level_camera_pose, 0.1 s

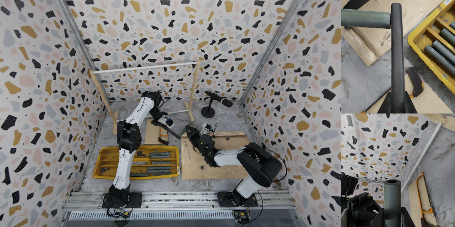R 117 727 487, -44 13 89, 29 96 1, 19. L -18 740 497, 48 84 -26, -65 14 -75, 14. Camera 894, 1 77 64, 100 -1 0
R529682372456513589529596501019 L495685374548584474435514425014

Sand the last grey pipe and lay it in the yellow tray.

R529682372456513589529596501000 L494684378552583479439519423000
